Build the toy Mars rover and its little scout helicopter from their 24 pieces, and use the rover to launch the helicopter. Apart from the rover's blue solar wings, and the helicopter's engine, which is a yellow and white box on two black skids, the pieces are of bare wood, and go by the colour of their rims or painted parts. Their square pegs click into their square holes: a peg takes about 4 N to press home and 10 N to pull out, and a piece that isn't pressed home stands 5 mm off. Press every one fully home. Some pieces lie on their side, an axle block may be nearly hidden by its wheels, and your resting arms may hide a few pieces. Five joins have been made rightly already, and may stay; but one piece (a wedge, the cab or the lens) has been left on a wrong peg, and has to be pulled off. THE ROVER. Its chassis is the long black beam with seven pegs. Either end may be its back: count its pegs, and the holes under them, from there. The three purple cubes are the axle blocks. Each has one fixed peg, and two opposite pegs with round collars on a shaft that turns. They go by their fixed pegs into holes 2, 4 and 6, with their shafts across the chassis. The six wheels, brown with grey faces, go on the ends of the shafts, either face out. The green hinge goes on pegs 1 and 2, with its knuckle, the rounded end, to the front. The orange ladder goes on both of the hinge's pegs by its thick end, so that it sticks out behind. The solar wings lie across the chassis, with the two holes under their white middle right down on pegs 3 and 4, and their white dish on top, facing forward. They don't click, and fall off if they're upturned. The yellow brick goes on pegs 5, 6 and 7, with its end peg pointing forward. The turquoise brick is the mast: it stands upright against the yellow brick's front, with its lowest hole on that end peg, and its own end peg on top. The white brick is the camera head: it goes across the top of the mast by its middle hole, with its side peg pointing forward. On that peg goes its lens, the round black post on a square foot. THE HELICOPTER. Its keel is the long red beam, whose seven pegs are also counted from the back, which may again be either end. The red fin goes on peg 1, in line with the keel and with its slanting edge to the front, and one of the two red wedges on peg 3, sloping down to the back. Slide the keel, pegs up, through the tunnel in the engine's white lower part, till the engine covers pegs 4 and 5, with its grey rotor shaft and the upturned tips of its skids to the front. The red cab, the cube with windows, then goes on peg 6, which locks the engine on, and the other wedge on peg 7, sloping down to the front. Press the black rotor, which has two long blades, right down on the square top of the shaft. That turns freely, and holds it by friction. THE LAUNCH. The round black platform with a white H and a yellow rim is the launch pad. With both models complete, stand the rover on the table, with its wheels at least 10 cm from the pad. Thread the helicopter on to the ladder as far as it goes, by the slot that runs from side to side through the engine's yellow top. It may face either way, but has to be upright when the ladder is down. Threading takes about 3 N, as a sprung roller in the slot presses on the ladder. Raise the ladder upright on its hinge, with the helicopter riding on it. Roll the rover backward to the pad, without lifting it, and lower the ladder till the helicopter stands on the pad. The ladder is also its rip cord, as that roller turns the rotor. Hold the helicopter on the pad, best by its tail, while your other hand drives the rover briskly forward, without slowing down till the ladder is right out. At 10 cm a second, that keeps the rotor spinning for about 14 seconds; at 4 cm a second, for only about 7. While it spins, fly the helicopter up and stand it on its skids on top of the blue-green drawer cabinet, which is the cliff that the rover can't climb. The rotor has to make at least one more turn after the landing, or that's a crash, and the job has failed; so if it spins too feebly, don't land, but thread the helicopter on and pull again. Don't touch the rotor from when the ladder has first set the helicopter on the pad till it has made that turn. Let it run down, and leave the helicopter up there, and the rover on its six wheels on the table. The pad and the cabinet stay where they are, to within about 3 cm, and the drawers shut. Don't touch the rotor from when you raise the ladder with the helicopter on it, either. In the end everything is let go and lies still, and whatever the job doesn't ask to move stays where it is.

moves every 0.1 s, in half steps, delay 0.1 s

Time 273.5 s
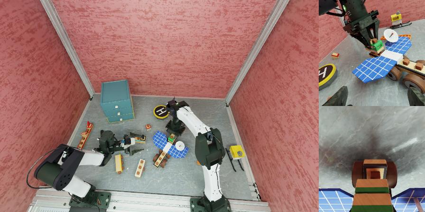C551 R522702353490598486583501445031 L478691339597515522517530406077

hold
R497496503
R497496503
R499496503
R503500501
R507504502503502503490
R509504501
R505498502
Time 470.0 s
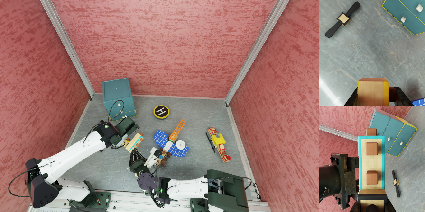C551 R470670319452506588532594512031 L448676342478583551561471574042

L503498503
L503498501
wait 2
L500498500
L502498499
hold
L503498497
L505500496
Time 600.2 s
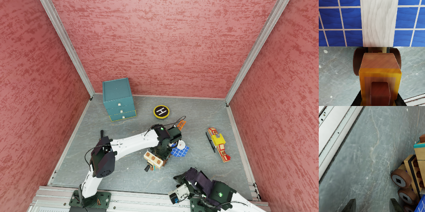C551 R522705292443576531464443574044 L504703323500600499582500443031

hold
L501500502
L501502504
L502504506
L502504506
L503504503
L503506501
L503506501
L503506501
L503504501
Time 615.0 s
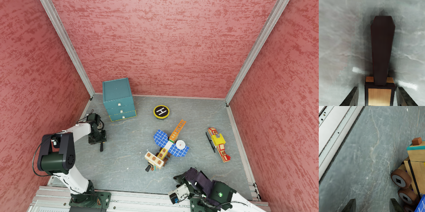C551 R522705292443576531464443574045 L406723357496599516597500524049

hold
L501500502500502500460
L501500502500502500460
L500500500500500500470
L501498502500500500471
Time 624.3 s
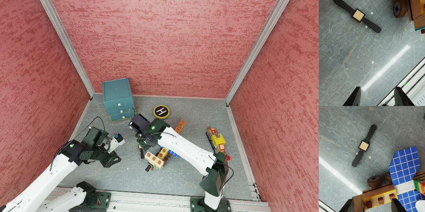C551 R485675333486594530577491563049 L448684314544588517567480429044

R468564540486538501500 L501500459505546481500
R468566538486540503500 L501500459505544481500
R469572536486540503500 L505498464507544480500
R469576531486538503500 L509498467507544480500
R471574531489536504500 L511498472507542480500
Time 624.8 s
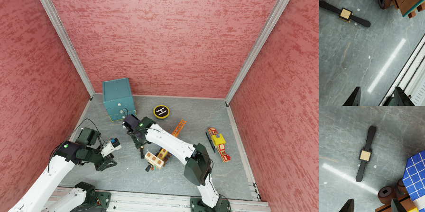C551 R478690340493597524590496544049 L445684310552585509548479415044

R478556526491528504500 L512498476505534481500
R485548521493526503500 L514496480504524481500
R488540518495522504500 L515496483502516484500
R489540517494520502500 L516496485501512485500
R492540514494518500500 L514496486499508487500
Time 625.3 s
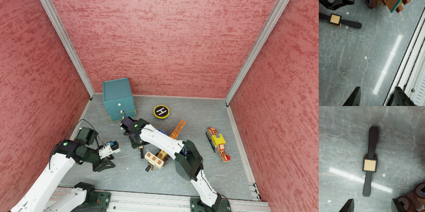C551 R474699342494598520595499532049 L445684308555583504537480409044

R496540512493516498500 L514498486499506487500
R498534511496514500500 L511498489498504490500
R499526513496512501500 L508496493499502492500
R499524513496510500500 L506496498
R502530512495510498500
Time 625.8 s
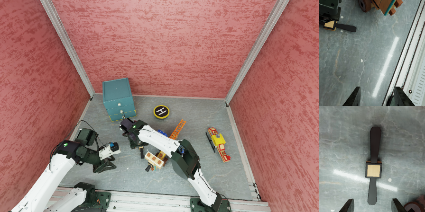C551 R472704343494598519597501526049 L446684307559580502533478408044

R502534510494510496500
R504526509497508497500
R504516509497506497500
R505510509
R505510509
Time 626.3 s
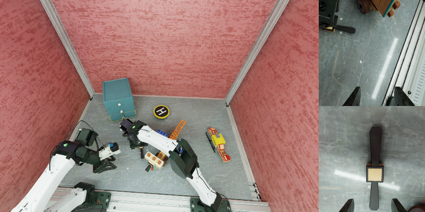C551 R471707343494598518597502523049 L447683306560580502533477408044

R507510508
R507512508
R510510505
R509508501
R506502498
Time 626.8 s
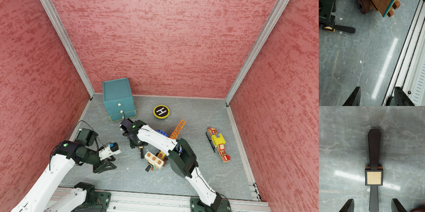C551 R472708344496599517598501521049 L447683306560580502533477408044

hold
hold
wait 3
R498516505
R497534510
R495548510
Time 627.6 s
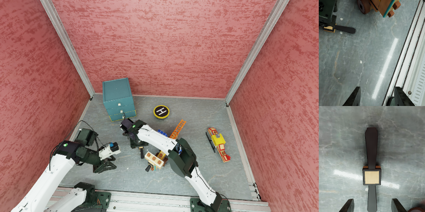C551 R472709344496599516598500521049 L447683306560580502533477408044

R499558509
R503556507
R503540507
R500532506
R502528506
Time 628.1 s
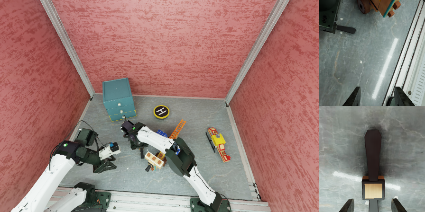C551 R471715346496599516598501520049 L447683306560580502533478408044

R503532503
R505536502
R505538502
R507538502
R507530502
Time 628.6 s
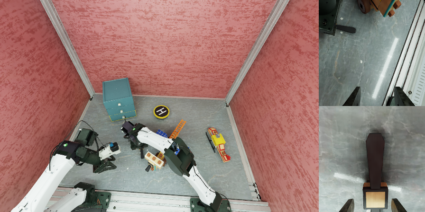C551 R471719346495598517598501520049 L447684307560580502533478408044

R506524500
R506518500
R506518500
R507518497
R507518497
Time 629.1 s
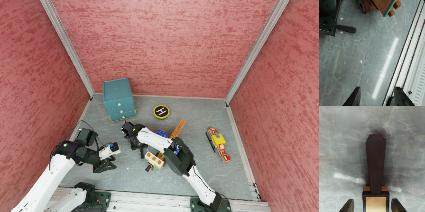C551 R471720347495598517598501520049 L447684307560580502533478408044

R507514497
R504508500
hold
hold
hold
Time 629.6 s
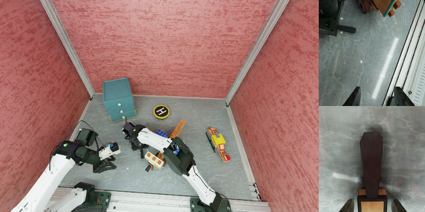C551 R472722347496599517598500520049 L447684307560580502533478408044

R499502498500500500460
R501500497500500500460
R499500498500500500471
R501500497500500500471
R501500497500500500471
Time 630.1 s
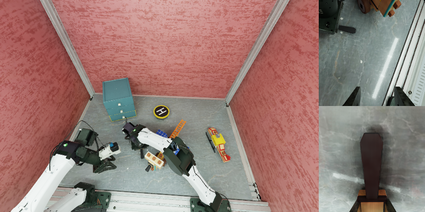C551 R472722347496599517598501521031 L447684307560580502533478408044

hold
hold
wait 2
R501474497
R501446497
R501418497
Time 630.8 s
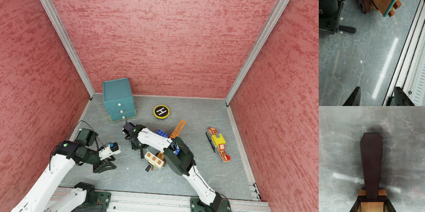C551 R472722347496599517598500521030 L447684307560580502533478408044

R498394501
R505370524
R519358538
R550378541
R579418532
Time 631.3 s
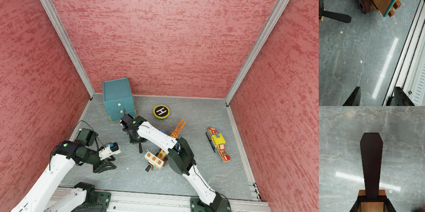C551 R471699353491597520598505520030 L447684307560580502533478408044

R599456513492498490490
R569456501495498493490
R559434503503496503490
R560426507507496508490
R576426509507496508490
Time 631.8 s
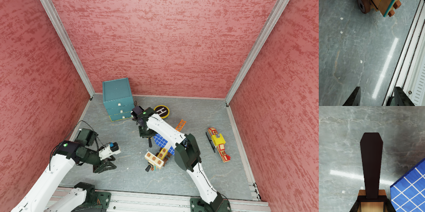C551 R487700354500599513598498519030 L447684307560580502533478408044

R556432517510496509490
R557442521512496508490
R560450515509494507490
R573452510507496508490
R553448514510496509490
